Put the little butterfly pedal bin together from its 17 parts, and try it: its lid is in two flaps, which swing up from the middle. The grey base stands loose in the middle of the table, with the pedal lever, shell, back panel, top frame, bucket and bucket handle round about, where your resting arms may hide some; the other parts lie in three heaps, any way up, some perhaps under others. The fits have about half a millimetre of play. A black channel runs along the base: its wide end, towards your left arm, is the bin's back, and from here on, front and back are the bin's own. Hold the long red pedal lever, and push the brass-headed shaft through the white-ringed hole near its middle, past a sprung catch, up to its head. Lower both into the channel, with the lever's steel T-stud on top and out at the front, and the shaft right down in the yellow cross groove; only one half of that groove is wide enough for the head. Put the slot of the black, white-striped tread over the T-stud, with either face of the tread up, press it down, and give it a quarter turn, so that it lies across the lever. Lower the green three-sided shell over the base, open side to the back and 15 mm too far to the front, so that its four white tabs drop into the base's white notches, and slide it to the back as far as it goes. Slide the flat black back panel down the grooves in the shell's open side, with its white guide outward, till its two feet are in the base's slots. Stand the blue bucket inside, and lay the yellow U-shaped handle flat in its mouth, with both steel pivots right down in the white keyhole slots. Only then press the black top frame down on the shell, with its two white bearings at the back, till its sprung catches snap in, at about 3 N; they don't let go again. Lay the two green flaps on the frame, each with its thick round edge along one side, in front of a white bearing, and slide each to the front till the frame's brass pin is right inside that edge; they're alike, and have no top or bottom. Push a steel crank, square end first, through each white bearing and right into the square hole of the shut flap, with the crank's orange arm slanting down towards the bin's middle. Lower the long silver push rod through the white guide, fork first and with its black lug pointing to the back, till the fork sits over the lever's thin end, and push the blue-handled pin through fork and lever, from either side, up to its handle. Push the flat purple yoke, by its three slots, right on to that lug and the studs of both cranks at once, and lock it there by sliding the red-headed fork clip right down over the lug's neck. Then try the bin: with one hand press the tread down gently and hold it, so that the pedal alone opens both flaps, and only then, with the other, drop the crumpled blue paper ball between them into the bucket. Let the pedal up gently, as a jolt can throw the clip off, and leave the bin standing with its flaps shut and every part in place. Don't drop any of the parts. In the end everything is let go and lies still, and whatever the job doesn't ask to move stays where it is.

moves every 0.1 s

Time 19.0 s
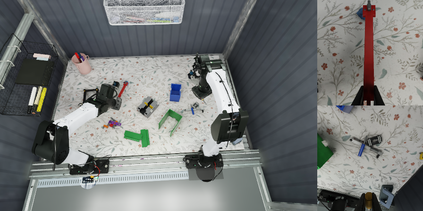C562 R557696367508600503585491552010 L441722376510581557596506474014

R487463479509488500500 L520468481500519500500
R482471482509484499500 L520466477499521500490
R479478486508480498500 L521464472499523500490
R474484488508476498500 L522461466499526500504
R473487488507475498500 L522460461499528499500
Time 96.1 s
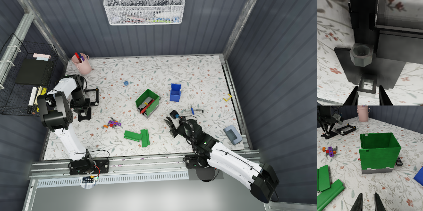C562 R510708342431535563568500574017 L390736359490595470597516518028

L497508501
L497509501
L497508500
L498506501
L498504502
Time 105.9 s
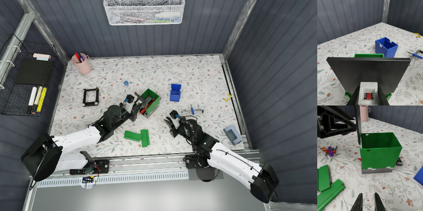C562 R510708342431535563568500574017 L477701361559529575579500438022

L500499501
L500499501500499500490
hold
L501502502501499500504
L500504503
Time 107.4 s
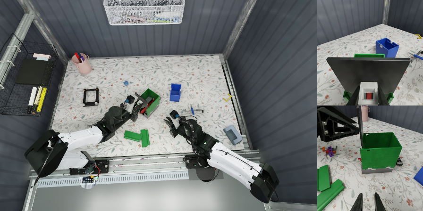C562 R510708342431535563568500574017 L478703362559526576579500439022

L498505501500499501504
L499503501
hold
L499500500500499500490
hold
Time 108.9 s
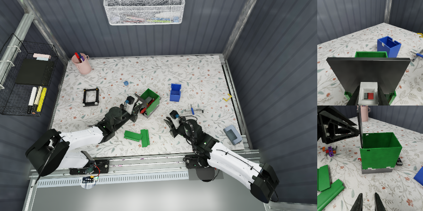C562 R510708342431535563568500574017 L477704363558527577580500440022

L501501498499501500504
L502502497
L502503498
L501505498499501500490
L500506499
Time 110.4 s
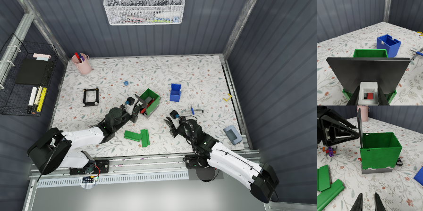C562 R510708342431535563568500574017 L477706362558527576579500439022

L500500500500500500504
L500505500500500500509
L500510500
L500514500
L500513500
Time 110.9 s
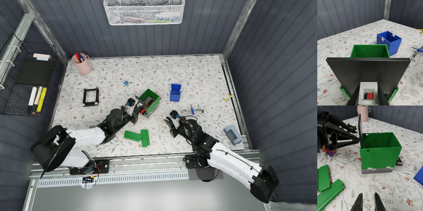C562 R510708342431535563568500574017 L477710362558528576579500439022

L500511500
L500510500
L500510501
L500510501
L500505501
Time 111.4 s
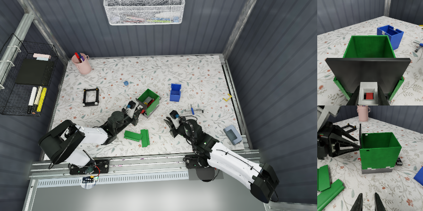C562 R510708342431535563568500574017 L477717362558529576579500439022

L500504501
L500504501
L500506501
L500508501
L499510500
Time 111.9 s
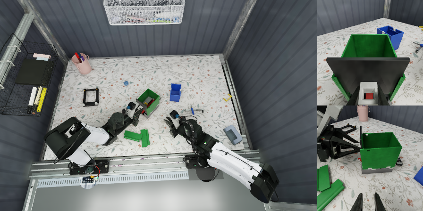C562 R510708342431535563568500574017 L477718362559526576579500439022

L499512500
L499507500
L499504500
hold
hold
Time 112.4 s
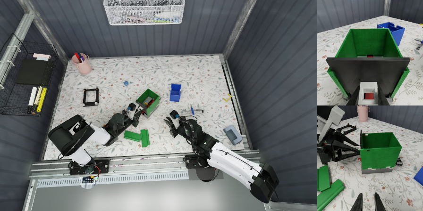C562 R510708342431535563568500574017 L477721362559527576579500439022

hold
L498501499
L497502498
L498502498
L498501499
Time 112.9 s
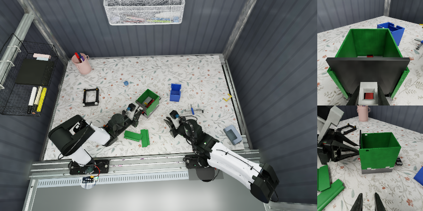C562 R510708342431535563568500574017 L477721361559526576579500439022

L499501499
L499501499
L499501499
L499501499
L499501499
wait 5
L500503499
L500504500
L500506500
L500507500
L500509501
L500510501
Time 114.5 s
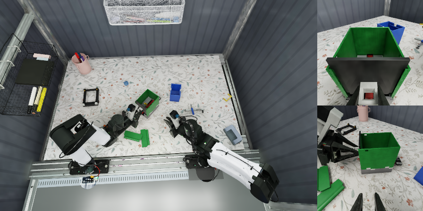C562 R510708342431535563568500574017 L477722361559526576579500439022

L500510501
L500509501
L500507501
L500505501
L500504502
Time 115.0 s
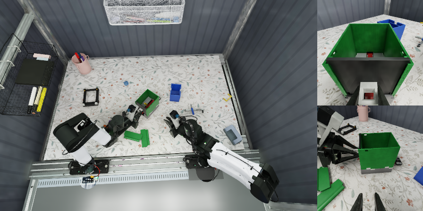C562 R510708342431535563568500574017 L477724361559527576579500439022

L500504502
L500504501
L500503501
hold
hold
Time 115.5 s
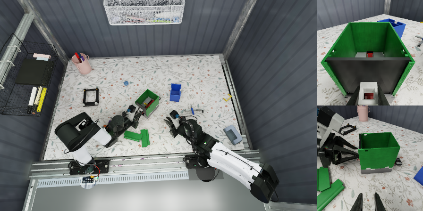C562 R510708342431535563568500574017 L477724361559526576579500439022

hold
hold
hold
L500501501499500500515
L500501501499500500515
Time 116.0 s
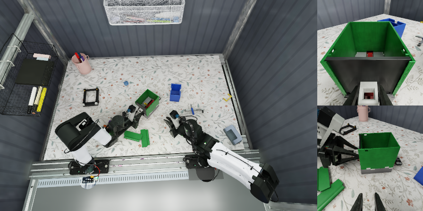C562 R510708342431535563568500574017 L477725361559527576579500439032

L500500501500500500509
L501498500
L501498500
L501497501
R501498503500500497509 L497496497
R502497507500500494509 L494494492
R501495512499498488505 L489491485
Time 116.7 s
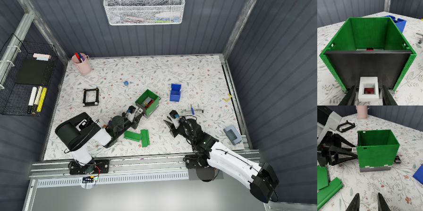C562 R511709343433539563568499573026 L475726360558529576579500439037

R501489517500497484500 L485486481
R499487519499494480500 L484479481
R500490519498492478500 L484478480
R501494520496490476500 L482479478
R503498520494489476500 L479483476
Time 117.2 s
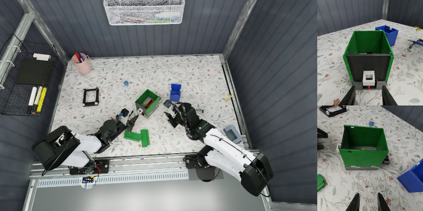C562 R511706354444557560564484575026 L470715352560522577579500438037

R505500520493487476500 L475492476496499503500
R506500520492485477500 L473499477495499505500
R508503521490484478500 L474507479492500508500
R509505521488483480500 L477513480490500510500
R511508521486481481500 L479516481488501511500
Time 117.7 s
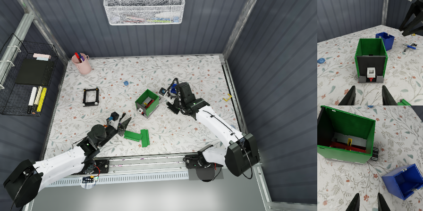C562 R514705368456576548549475584026 L462707344560521577579500438037

R513510520484480483500 L482516481487502512500
R516513520482479486500 L484511483489503510500
R518515518481478488500 L486506484491503508500
R513512505484482493500 L490506488493503507500
R511512499485483496500 L495507492494502506500
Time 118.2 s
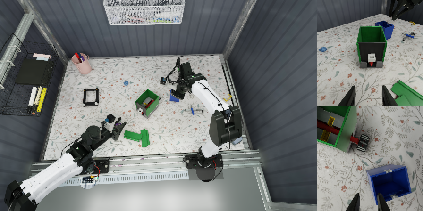C562 R521709382465589528530483594026 L456708338560533573578499437037

R511510496485484498500 L498504496497502504500
R510508502486486499500 L499498498
R510510501486488500500 L500494499
R508510495487489501500 L500492500
R505508493488490502500 L501491501
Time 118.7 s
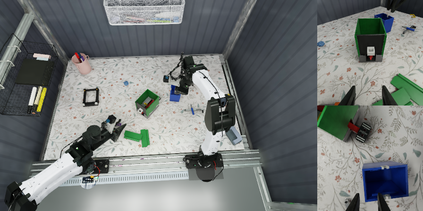C562 R526713387466593514518492598026 L456710337559537571577500436037

R503506492490492503500 L501492501
R500503491491494503500 L501495500
R498505490492495503500 L500497500
R496506491493496503500
R496509492494497503500
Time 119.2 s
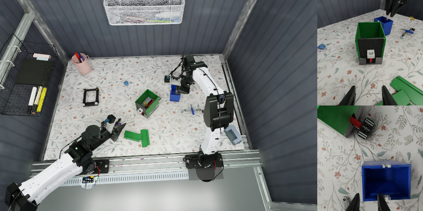C562 R527714388466594508513496599026 L456709337560535572577500436037

R497510492494497503500
R497508492494498503500
R497507492494498503500
R497506492494499503500
R497505491494498503500
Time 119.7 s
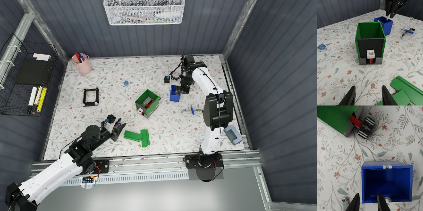C562 R527715388466594508513497599026 L456709337560535572577500436037

R497505491495499503500
R497505492495499503500
R497504492495499503500
R498504492495499502500
R499503493496499501500
